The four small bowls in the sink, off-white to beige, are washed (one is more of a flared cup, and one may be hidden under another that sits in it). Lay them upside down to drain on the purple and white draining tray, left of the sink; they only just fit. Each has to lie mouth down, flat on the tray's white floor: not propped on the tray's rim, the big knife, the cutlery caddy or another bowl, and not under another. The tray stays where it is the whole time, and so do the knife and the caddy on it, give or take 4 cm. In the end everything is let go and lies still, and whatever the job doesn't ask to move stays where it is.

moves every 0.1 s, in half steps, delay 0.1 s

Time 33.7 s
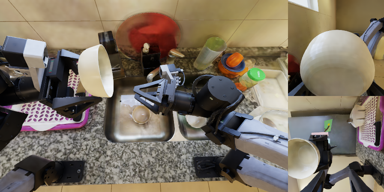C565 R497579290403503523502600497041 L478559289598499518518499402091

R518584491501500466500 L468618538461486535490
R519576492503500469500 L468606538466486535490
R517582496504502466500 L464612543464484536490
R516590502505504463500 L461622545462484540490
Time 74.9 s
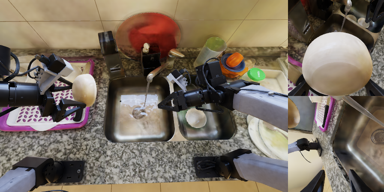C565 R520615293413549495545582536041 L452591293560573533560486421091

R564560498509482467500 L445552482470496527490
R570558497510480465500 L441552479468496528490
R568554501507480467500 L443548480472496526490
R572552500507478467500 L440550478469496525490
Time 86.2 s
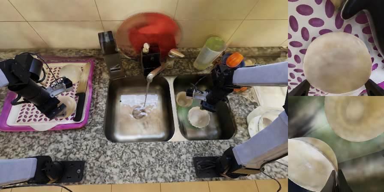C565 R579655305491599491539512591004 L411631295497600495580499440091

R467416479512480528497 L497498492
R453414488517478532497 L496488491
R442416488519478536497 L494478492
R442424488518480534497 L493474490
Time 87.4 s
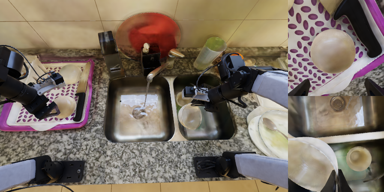C565 R555628300456590505505498600004 L413619294508600505578497437091

R419430515532482541497 L568466486519512468500
R414426519536480543497 L580474483519514463500
R424430519533482538497 L572482481515512468500
R420424517535480542497 L580478490518514466500
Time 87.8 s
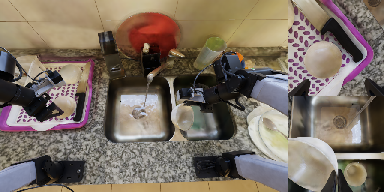C565 R544622298445583506496490599004 L421615293522597514574493433091

R416418518535480546497 L590476495523516463500
R427424517532482541497 L575478498521514467500
R425416514533480543497 L579474500524514465500
R420410513535478546497 L586470503527514461500
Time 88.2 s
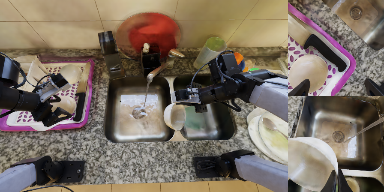C565 R535617298434575507488481597004 L431613291537591519568488427091

R431416512532482541497 L573476502522512468500
R428410507533478546497 L576468502524510465500
R424404505534476547497 L580464505527512461500
R436412504529480543497 L567470503521510467500
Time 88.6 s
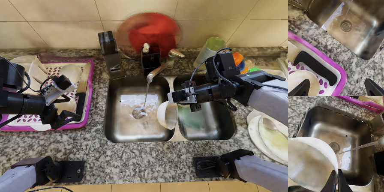C565 R527611297425566506481470594004 L441612290550583524561486422091

R432404502530478545497 L569462502523512463490
R429396502532476548497 L572458503526512459490
R438404500530478542497 L562462500522512464494
R435396500533476546497 L562454500523512463500
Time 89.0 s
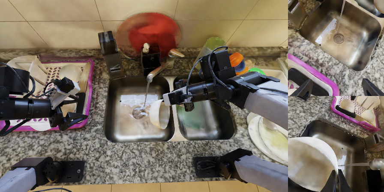C565 R518605296417556503476460589004 L450609289563572528554485417082

R431386500535474549497 L564448498526514459500
R440394499532478544497 L554456495522514464500
R437386499534476547497 L553450493523516463500
R432380499535474549497 L555444492526518459500
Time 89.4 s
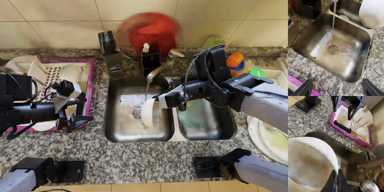C565 R510599295411545499473450582004 L456606288574560530548485413082

R441388501533476546497 L549450491523518466500
R437384499534472544497 L549444487525520462509
R438380500535472546497 L549440487525522462509
R444384499533474543497 L543446486523520466505
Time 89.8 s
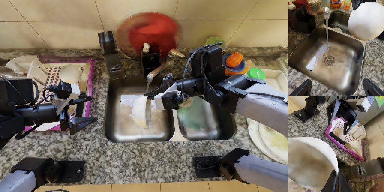C565 R502592294406534493473440575004 L462602286584545530540486409087

R449386495533474543497 L543444486524522467500
R456392495530476542497 L541444485524522467500
R458394494529476541497 L539448483523522470500
R470404494526480536497 L532452486521518474500
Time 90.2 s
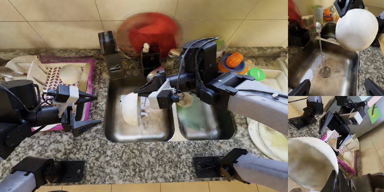C565 R495585293404524487473431567004 L467598284591532526531488406090

R477408494525484531497 L530454487521518477500
R481416493523486528497 L530458487519518478500
R484422494521486524497 L530460487520518480500
R485426496518486524497 L528464488518516481500
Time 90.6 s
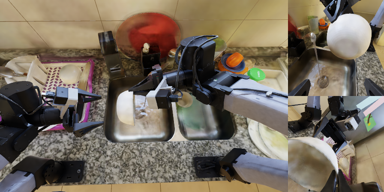C565 R492581293403518483475426563004 L471595283595522522524491403090

R488428496518488524497 L524466489516514484500
R489432495517488522497 L522468490516514484500
R492434496516490521497 L523470492514516486500
R494438494515490519497 L519476489513514487500
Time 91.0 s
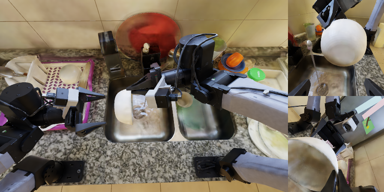C565 R491579293403516482476425561004 L474594283597515517519494402090

R495440496517492518497 L515476490512510489500
R495440496517492518497 L509476489512508492500
R495440496517492518497 L508478490508506494500
R495440496517492518497 L506482491507506496500
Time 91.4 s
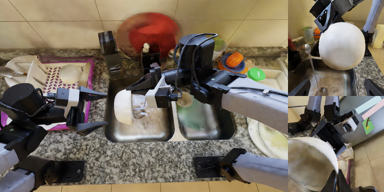C565 R491579292403516481476425561004 L475593283598512515516496401090

R495440496517492518497 L506484491507506496500
R495440496517492518497 L506484491507506496500
R496446498514492517497 L506484491505506497500
R498460497511496512497 L506486491505504497500
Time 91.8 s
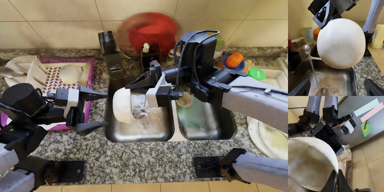C565 R490576292403514480477422559004 L475592283598511515515497401090

R501474497508498509497 L506486491505504497500
R500482500506500506497 L506486491505504497500
R500484500506500506497 L506488491505504497500
R502484499505500504497 L506486491505504497500
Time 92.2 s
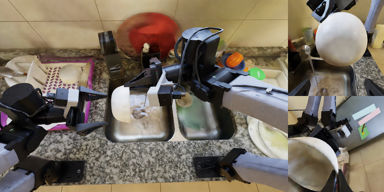C565 R490573292403511479478421557004 L476592283598511515515497401090

R500484500505500504497 L503488493505504497500
R500486500505500504497 L504490495505504497500
R502486499505500504497 L503490493505504497500
R502486499505500504497 L503490493
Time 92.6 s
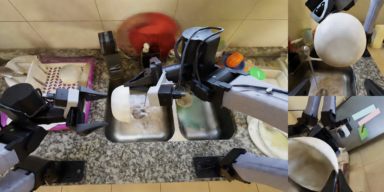C565 R490573292403511479478421557004 L476592282598510514514497401090

R502488499505500504497 L503492493
R500488500505500504497 L504492495
R500488500505500504497 L504492495
R500488500505500504497 L503494493
R500488500505500504497 L503494493
R500488500505500504497 L503494493
R500488500 L503494493
R500490500 L503494493
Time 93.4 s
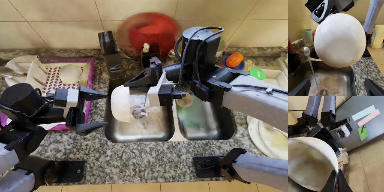C565 R490573292403511478479420556004 L476591282599510514514498401090

R502492499 L502494496
R502492499 L502494496
R502494499 L501496497
R502494499
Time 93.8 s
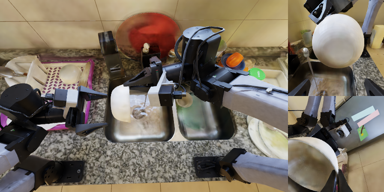C565 R490572292403510478479420556004 L476591282599509513513498401090

R500494500
R500498500 L513494501
R500500500500500500497 L526490502501502502500
L538486506
L541482518499498503500
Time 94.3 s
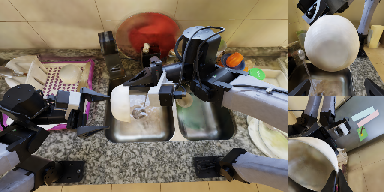C565 R490572292403510478479419555004 L479591279599509508509498400090

L537474526504494502500
L531470532506490501500
L523462531507488500500
L516456528506490498500
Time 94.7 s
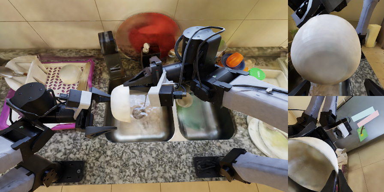C565 R490572292403510478479419555004 L484590279599511506506496400090

R499512503 L512444526506490498500
R499524503 L509440521506494498500
R501526504 L507448514506494498500
R501528504498504497497 L507448510508496497500
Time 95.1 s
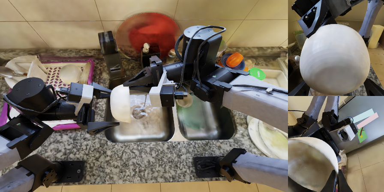C565 R490571291403509477480418554004 L486586282599512509510495401090

R501532504494504494497 L506448506508498497500
R501534504493504493497 L506444506508500497500
R501536504493506493497 L506444506511500498500
R500536507493506493497 L507446503512500497500
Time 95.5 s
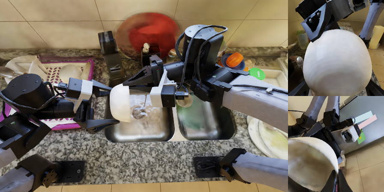C565 R490570291403508476480417552004 L486584282599513510511493401090

R500538507493506493497 L507442503514500496500
R502538506493506493497 L508436504516500494500
R500538507494506492497 L506436506517500493500
R500540507494506492497 L506438506519500492500
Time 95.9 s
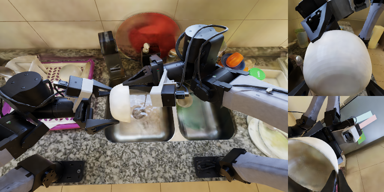C565 R490570291403507476481418553004 L486583282598515510511490401091

R500540507494506492497 L506438506519500492500
R500540507494506492497 L507438507519500492481
R500540507494506492497 L507438507521500491481
R500540507494506492497 L506440506521500491482
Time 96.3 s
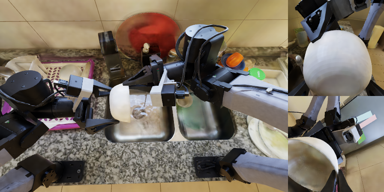C565 R490570291403507476481418553004 L486583282598515510511490401090

R500540507494506492497 L506440506521500491482
R500540507494506492497 L506440506521500491482
R500540507494506492497 L507440507521500491490
R502540506494506492497 L507440507521500491490
R501538504494504492497 L507440507521500491490
R501538504494504492497 L507438507521500491490
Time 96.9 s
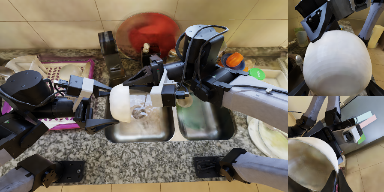C565 R490570291403507476481418553004 L486583282598516510511490401090

R501536504494504492497 L507438507521500491490
R501536504494504492497 L507440507521500491490
R501538504494504492497 L506440506519500489490
R501538504494504492497 L506440506521500488490
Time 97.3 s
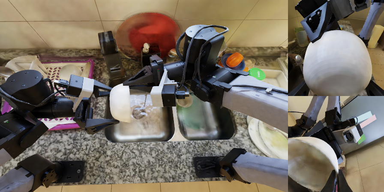C565 R490570291403507476481417553004 L486583282598516510511490401090

R499518503497502495539 L504470502511500495490
R500500500500500500539 L500500500500500500490
R500498500500500500524
L498506504
R506498501 L492506503
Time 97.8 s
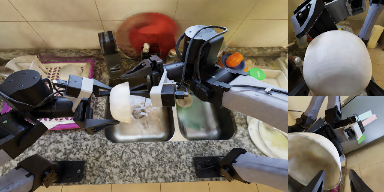C565 R490570292403507476481417553042 L486582281598515509511491401090

R511498502 L485504503
R526498507493506500500 L468506502496494508490
R541500511486510497500 L453508502492490513490
R555504514476518497500 L437514503487484523490
R562498514471524496500 L431520505482482531490
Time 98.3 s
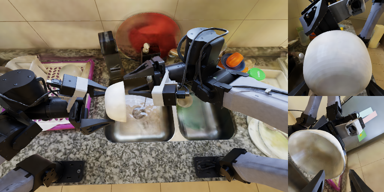C565 R492572293402508479481420557042 L482582282597518513515490402090

R563504511463528495500 L424538505477480537490
R562510517461532495500 L420556503471480543490
R562522524456534495500 L416572500466478547490
R561526527456536495500 L413576500464480548490
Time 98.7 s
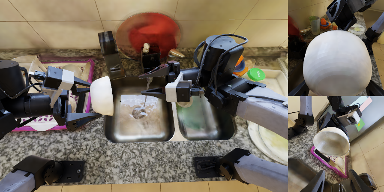C565 R502575294401509491487432572042 L471583286591533524529488405090

R543514522470528498500 L437564492471486536490
R540514521473528499500 L435560488473488535490
R544520523471530500500 L429556487474488537490
R540518521476526499500 L436544494477490530490
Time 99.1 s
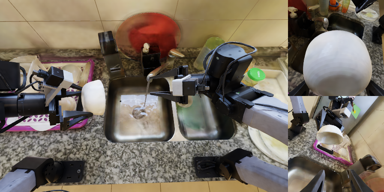C565 R508581297401511502496446584042 L460591288581552527541483410090

R542520523475528502500 L431544490476490533490
R542520523475528502500 L426544487474492534490
R542520520477526501500 L429538487475492531490
R542518523478526500500 L425536485474492529490
